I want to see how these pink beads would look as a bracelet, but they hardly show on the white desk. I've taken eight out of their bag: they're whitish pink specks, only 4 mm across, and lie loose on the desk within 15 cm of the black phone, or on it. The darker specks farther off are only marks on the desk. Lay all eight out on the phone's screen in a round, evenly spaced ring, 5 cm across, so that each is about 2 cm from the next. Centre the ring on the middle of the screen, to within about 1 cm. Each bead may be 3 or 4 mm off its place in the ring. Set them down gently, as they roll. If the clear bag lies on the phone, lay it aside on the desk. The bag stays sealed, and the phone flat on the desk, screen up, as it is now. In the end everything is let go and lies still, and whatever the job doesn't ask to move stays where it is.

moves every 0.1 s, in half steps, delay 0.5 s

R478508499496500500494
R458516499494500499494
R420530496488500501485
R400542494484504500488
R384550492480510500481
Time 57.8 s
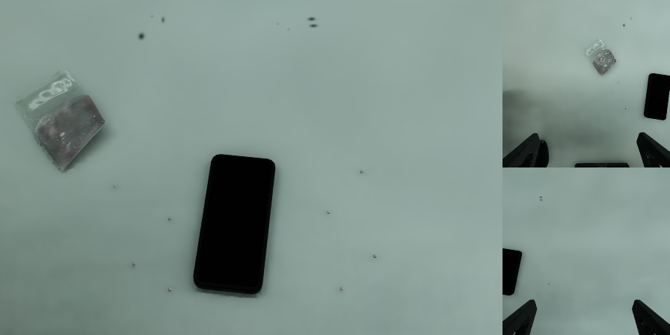C562 R565630345498587549600499505095 L427631334497589545600502504095

R382558493478516497486
R384566494476520497480
R388568494476522495486
R390568494478522495480
R388568496478520495486
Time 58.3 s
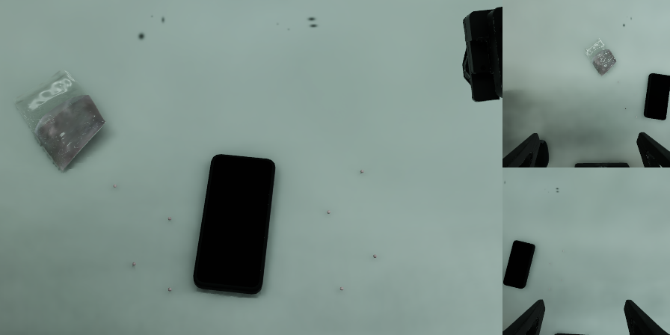C562 R546635344494590543599500514073 L427631334497589545600502504095

R385566498482518498480
R383564502484516500486
R383568500484516500487
R383572500482514500493
R385582498480512500500
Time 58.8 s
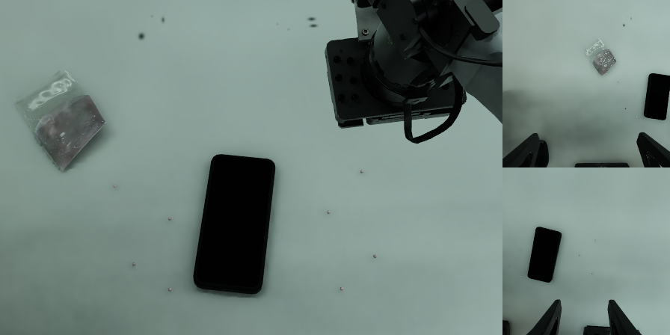C562 R521648342497596527599499513044 L427631334497589545600502504095

R388590494480510502500
R398602491478508501500
R404610490478508501500
R426602493482506502500
R444592493486506502500
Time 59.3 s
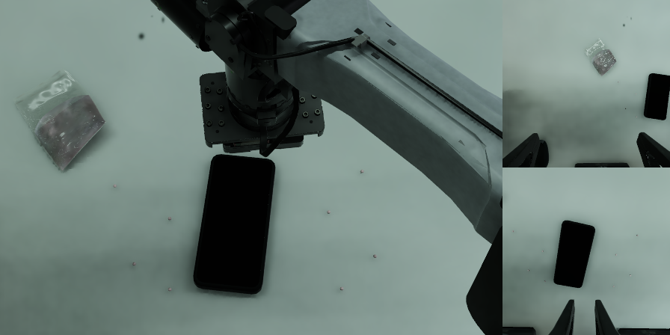C562 R494666343500599514600498510021 L427631334497589545600502504095

R465568494492506503500
R476556495496504501500
R487548490
R496548487495502495500
R501542488495502495500
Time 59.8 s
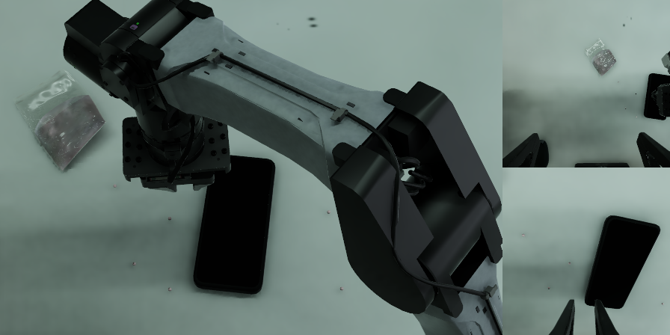C562 R477688342501600501600499508021 L427631334497589545600502504095

R503538488495502495500
R506534487495502493500
R506534487493502493500
R508530487493502493500
R510526485493502493500
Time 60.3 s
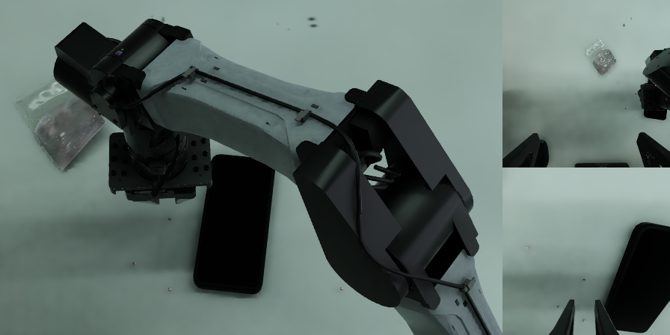C562 R472695343498600502600502507021 L427631334497589545600502504095

R512520483493502493500
R512518485493502493500
R512516485493500493500
R512516485493500493500
R512514485493500493500
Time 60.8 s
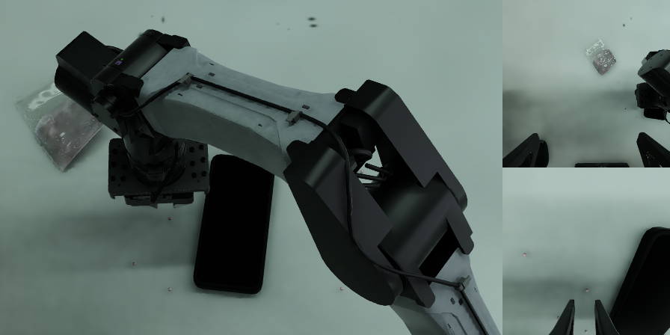C562 R472698343497600502600503506021 L427631334497589545600502504095

R512512487495500493500
R507506489497500496500
R505502493
hold
hold
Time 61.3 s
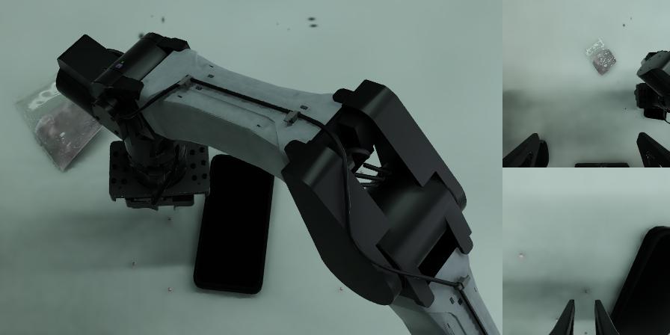C562 R472700342498600501600502506021 L427631334497589545600502504095

hold
hold
R497506494
R494514487
R493516489
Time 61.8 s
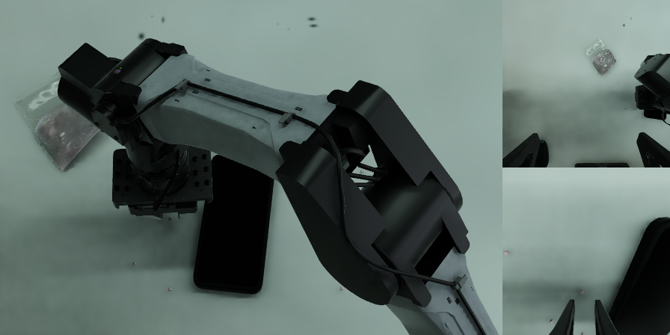C562 R473701341500600499600500506021 L427631334497589545600502504095

R490512499
R489504507
R491500509
R491500509
R493500507
R493500507
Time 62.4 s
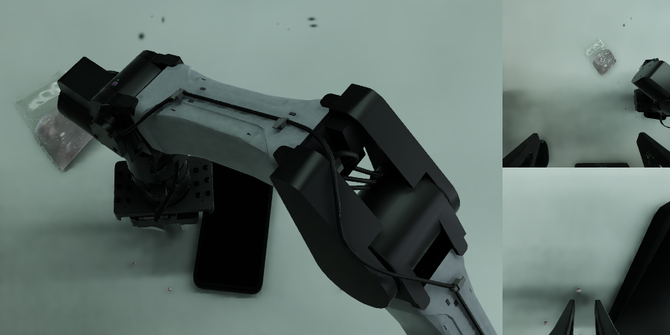C562 R474703338502600497600498507021 L427631334497589545600502504095

R495500507
R495498505
hold
hold
hold
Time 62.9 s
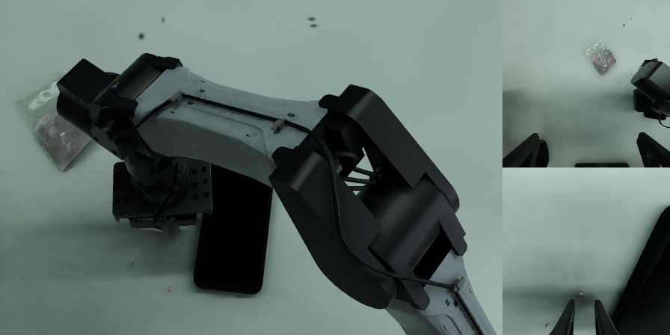C562 R473703338501600498600499506021 L427631334497589545600502504095

R500504502
R498510500
R500516500
R502520498
R502522498
R502522498
R502520498
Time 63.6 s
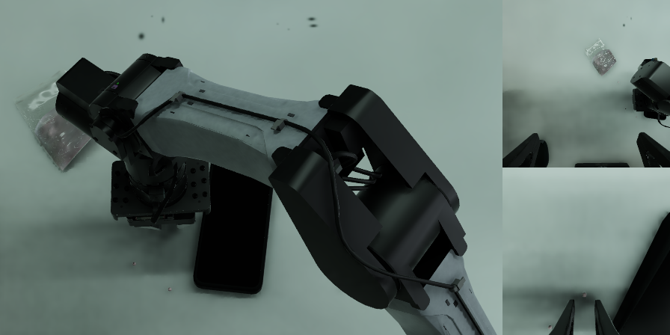C562 R472703339499600499600501506021 L427631334497589545600502504095

R502520498
R502520498
R502520498
R502520498
R502520498
R502520498
R502520498
R502520498498500498495
R502520498498500498495
R500520498498500498494
R500520498498500498494
R500520498498500498494
R500520498498500498495
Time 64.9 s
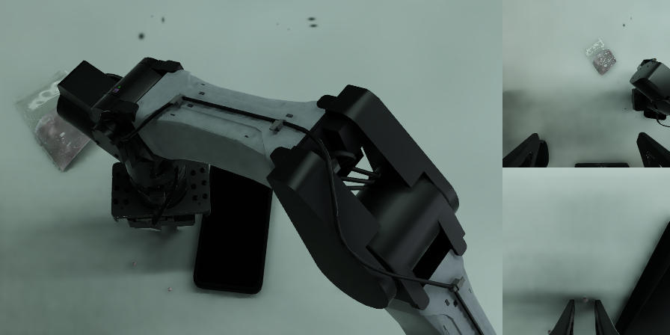C562 R472705339500600500600500506020 L427631334497589545600502504095

R500500498498500498495
R500480496498500498495
R500464496498500498495
R500450496
R500436496
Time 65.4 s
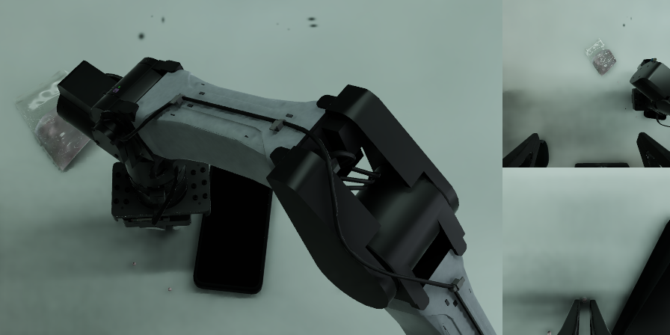C562 R472705339500600500600500506009 L427631334497589545600502504095

R500428496
R517422494498500500507
R529414492
R554426490
R570430490
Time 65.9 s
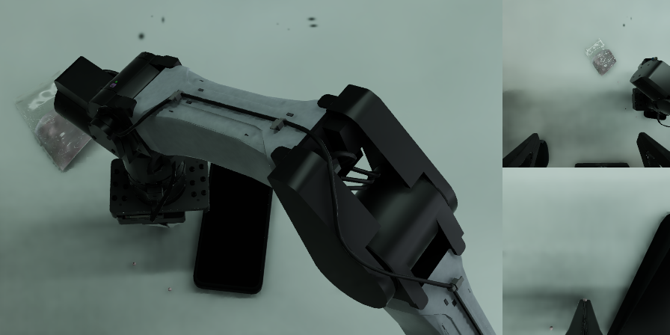C562 R472702340500600500600500506002 L427631334497589545600502504095

R575458495
R563484500503496504500
R530502504505494507500
R507508505507494507500
R495498511509494509500
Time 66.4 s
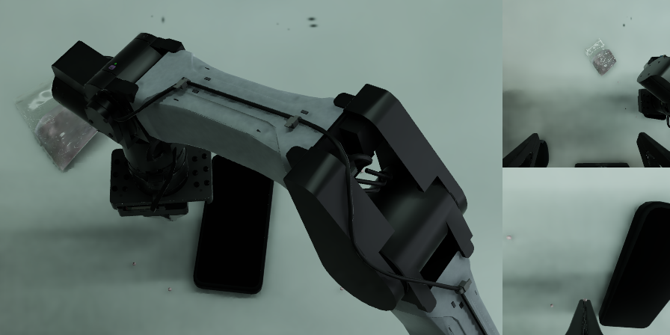C562 R477695338502600497600498505002 L427631334497589545600502504095

R492492513509496509500
R493486511507496507500
R497480508505496507500
R499478506503496504500
R501478504
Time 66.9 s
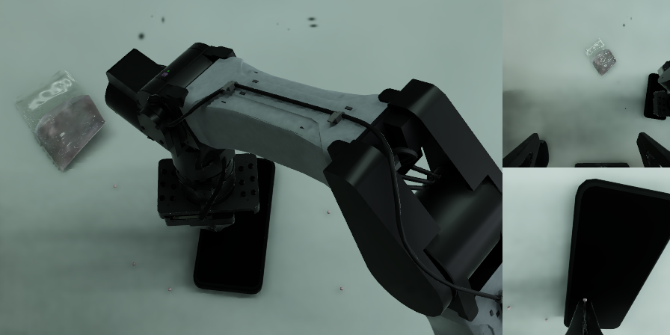C562 R486700337504600496600497504002 L427631334497589545600502504095

R501476504
R501476504
R501476504
R502478502
R500478502
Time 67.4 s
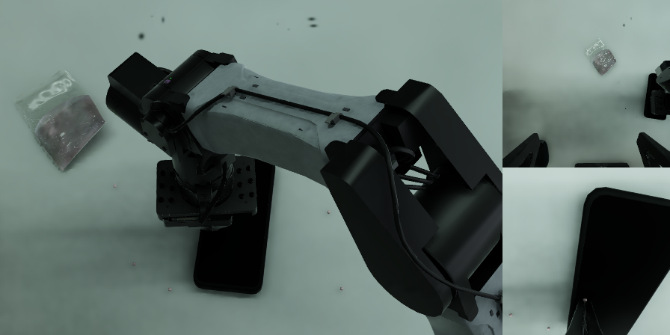C562 R485701337502600498600498505002 L427631334497589545600502504095

R498484502
R498492502
hold
hold
hold
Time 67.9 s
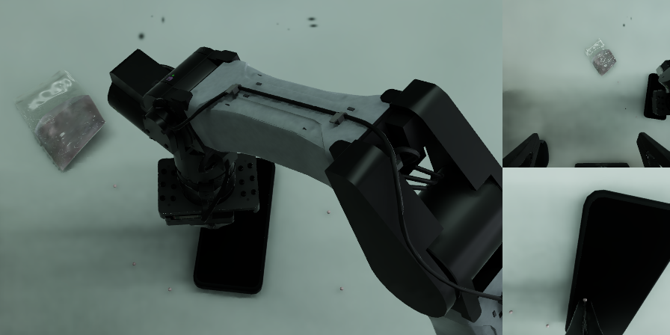C562 R485699338501600498600499506002 L427631334497589545600502504095

hold
hold
R499498506
R501492512
R502496516
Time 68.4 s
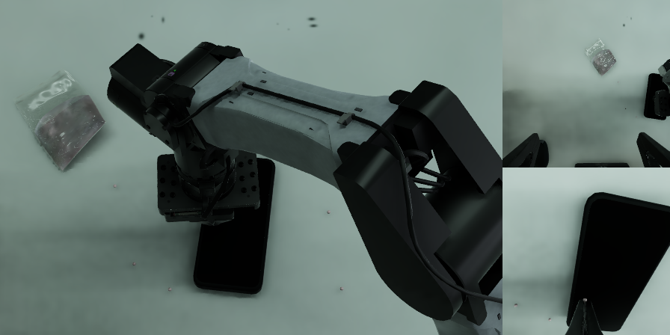C562 R485698338500600499600500506002 L427631334497589545600502504095

R504504517
R505516507
R504522500
R502526496497498496500
R503524494
R502524496
R502526496
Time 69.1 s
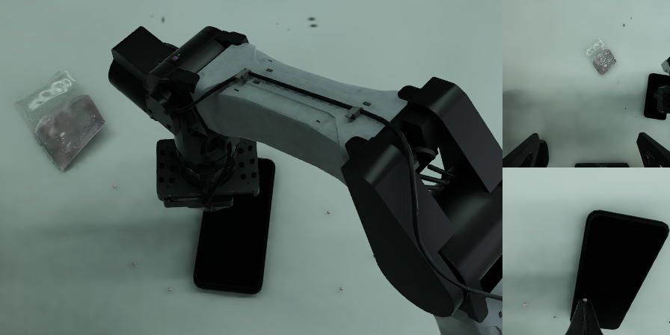C562 R485695341498600501600502505003 L427631334497589545600502504095

R503526494
R502524496
R502518496
R502510496
R502506496
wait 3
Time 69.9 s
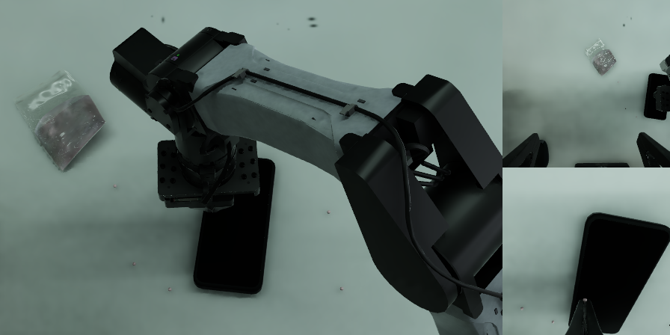C562 R485697341499600499600501506003 L427631334497589545600502504095

hold
R500506500
R500512498
R500516498
R500518500
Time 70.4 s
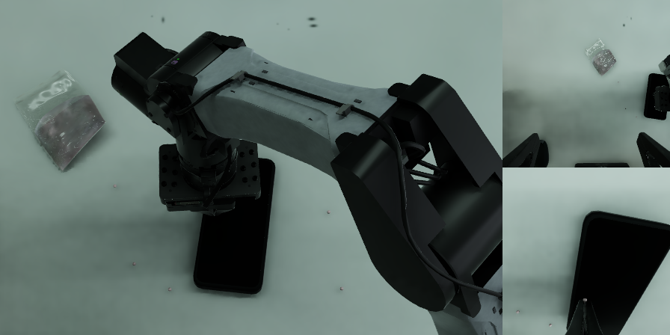C562 R485698341500600499600500506003 L427631334497589545600502504095

R500512502
R500506502
hold
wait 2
R500500502500500500514
R500498502500500500512
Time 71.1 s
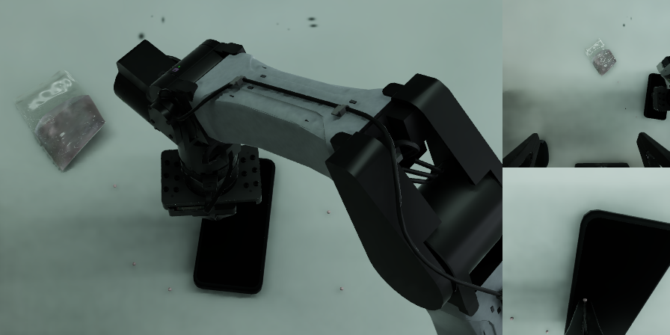C562 R486701340500600499600500506003 L427631334497589545600502504095

R500492500500500500508
R500486500
R500468500
R500452500
R483440492502500500506
R468436484502500502506
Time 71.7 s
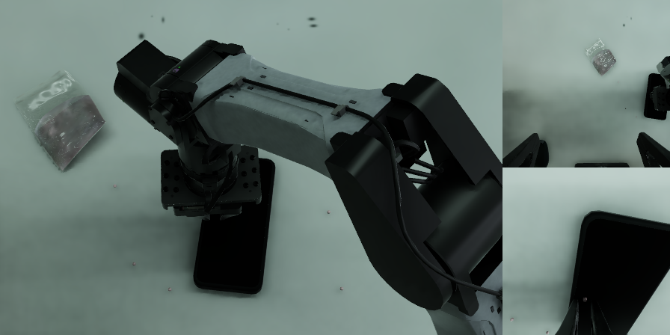C562 R486701341500600499600500506014 L427631334497589545600502504095

R442448461
R424462442
R414484431
R412502429498508498500
R430520443497510496500
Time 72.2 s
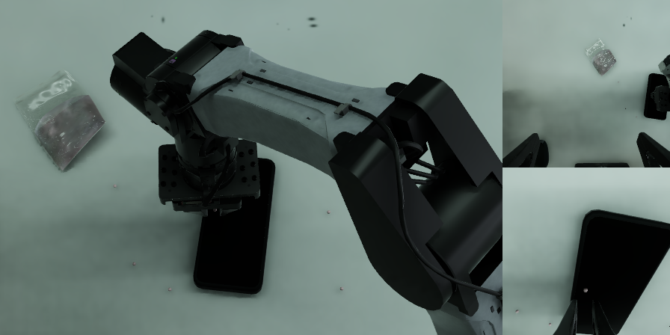C562 R485697340501600498600500507018 L427631334497589545600502504095

R447528459498512498500
R472530480500512498500
R487530494500510500500
R491524505502508502500
R496524503502506502500
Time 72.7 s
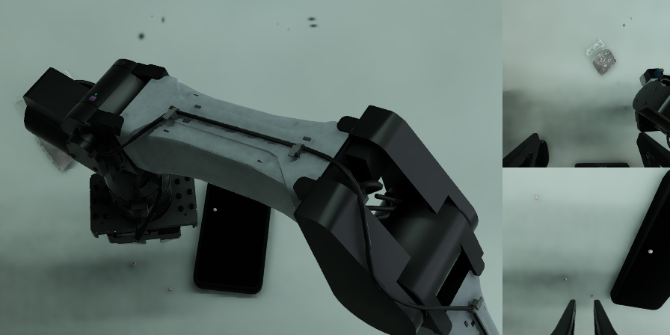C562 R468693329499600500599501511019 L427631334497589545600502504095

R498518502500506500500
R498510502
R498504502
hold
hold
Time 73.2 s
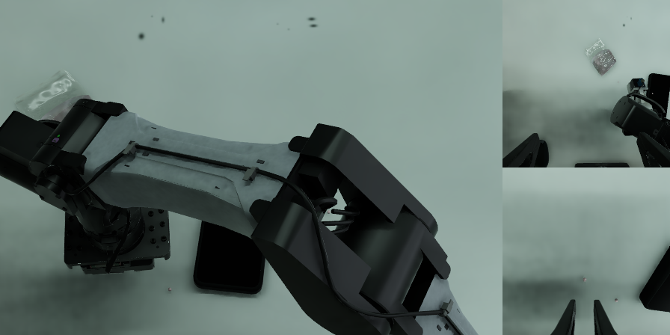C562 R463699324501600499600499509019 L427631334497589545600502504095

hold
hold
R497486508
R499470512
R498474518
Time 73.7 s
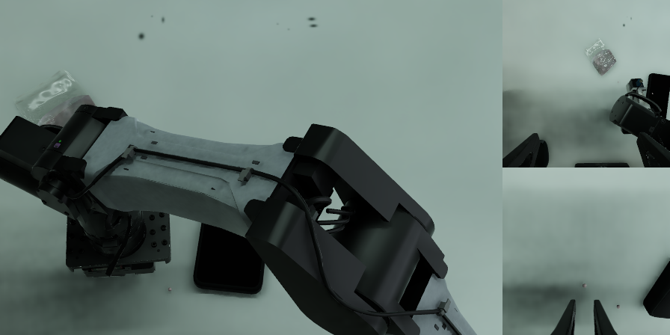C562 R463701324501600499600499508019 L427631334497589545600502504095

R504486519
R508504513
R509516505
R506514503
R504512502
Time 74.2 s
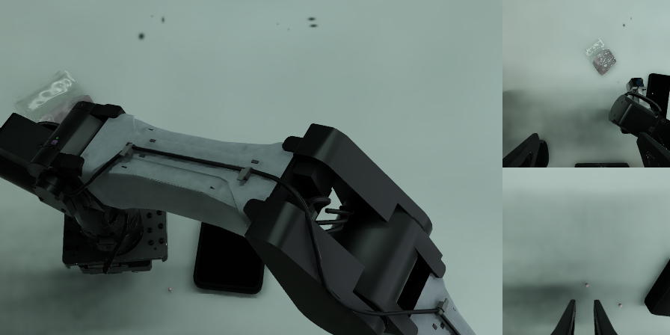C562 R462699326500600499600500506019 L427631334497589545600502504095

R504508502
R506508501
R506506501
R506506501
R506504501
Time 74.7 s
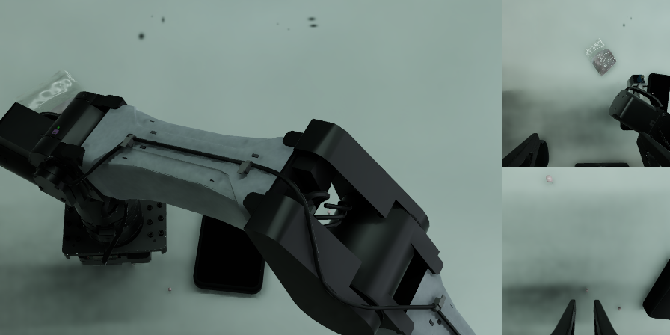C562 R462700327500600499600500505019 L427631334497589545600502504095

R506504501
R506504501
R504502500
hold
hold
